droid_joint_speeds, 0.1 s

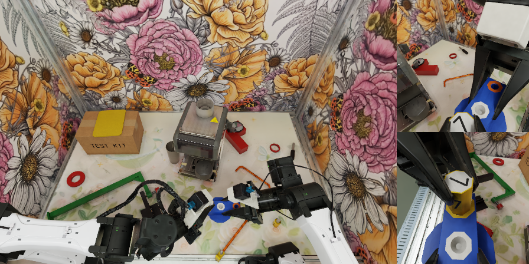R joints 14 49 53 -69 -61 -66, 111 -125 267, 0 90 -43, 100 3 6, 32. L joints -89 71 58 -10 -38 -6, 102 -68 307, 62 -73 -29, -78 -61 -14, 22. Camera -124 -52 883, 64 1 -77, 1 -100 -1

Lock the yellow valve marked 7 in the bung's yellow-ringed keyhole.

[0.01, 0.01, -0.01, 0.02, 0.00, 0.01, 1.00, -0.08, 0.12, 0.09, -0.06, -0.26, -0.09, 1.00]
